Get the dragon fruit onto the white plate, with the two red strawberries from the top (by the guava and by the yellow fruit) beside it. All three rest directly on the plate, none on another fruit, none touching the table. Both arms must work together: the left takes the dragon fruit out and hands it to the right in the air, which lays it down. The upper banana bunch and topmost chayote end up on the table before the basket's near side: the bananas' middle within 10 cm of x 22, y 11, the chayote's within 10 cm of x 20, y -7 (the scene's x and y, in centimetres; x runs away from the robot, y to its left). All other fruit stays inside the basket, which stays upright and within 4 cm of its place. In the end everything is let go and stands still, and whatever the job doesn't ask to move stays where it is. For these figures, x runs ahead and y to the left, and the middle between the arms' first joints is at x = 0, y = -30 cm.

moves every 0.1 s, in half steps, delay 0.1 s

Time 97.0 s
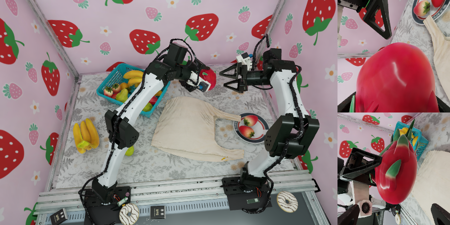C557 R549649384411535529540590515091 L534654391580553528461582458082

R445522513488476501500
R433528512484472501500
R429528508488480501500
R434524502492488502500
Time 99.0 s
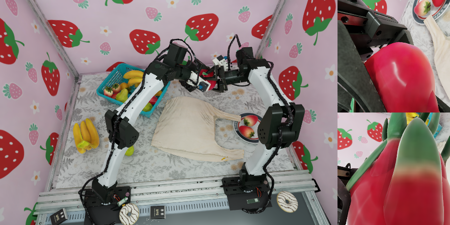C557 R530658388408537513539591513076 L535655392581553528461582458082

R498494498500498502495
R498496498500498502495
R498496500500498502505
hold
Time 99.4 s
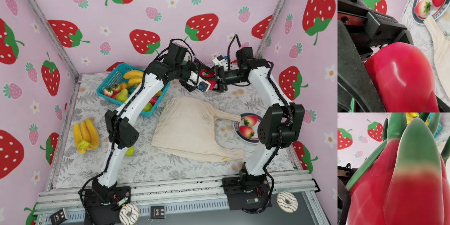C557 R530658387408537513538592513076 L534655392580553528461582458082

hold
hold
hold
L500504500
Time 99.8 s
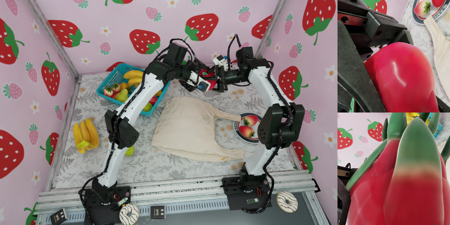C557 R530657387408537512538591513076 L534654392580553528461582458082

L500506500
L500506500500500502514
L500506502500500502511
L500506500500500502507
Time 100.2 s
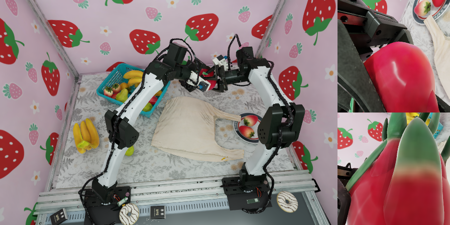C557 R530657387408536512538592514076 L534654392580553528461582458092

R500504502 L500504500
R500504502 L500504500
R500506502 L500504498
R500506502 L483492491
R502504502 L463478484
R502504502 L432458472
